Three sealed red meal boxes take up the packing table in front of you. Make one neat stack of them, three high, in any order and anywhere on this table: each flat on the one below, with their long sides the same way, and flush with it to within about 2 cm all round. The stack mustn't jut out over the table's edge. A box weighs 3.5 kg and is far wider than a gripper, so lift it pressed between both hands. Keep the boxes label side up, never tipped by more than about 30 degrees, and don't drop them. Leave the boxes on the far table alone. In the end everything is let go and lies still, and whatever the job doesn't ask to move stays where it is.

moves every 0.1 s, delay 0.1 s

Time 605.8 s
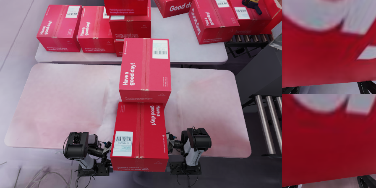C565 R530802299403520517521521596094 L460792274593518469483449416094

R497493509504503500500 L506463522468479489500
R498491508505502500500 L506463522468479489500
R498489508506501501500 L506463522468479489500
R497489507506500501500 L506466520470481490500
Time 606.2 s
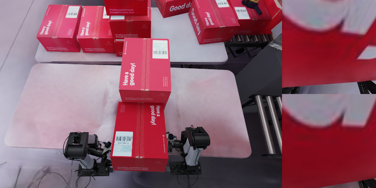C565 R529801300403519517521521595094 L460792274593518469483449416094

R497488506507499502500 L506469518473482491500
R497488506507499502500 L506469518473482491500
R497485505508498503500 L505471517476484492500
R496483505509497504500 L505474516479485492500
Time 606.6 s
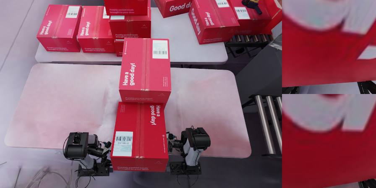C565 R529800300404520518522521595094 L460792274593518469483448416094

R496483505509497505500 L505474515479486492500
R496483504508496505500 L505474515479486492500
R496483504508496505500 L505474515479486492500
R496483504508496505500 L505474515479486492500
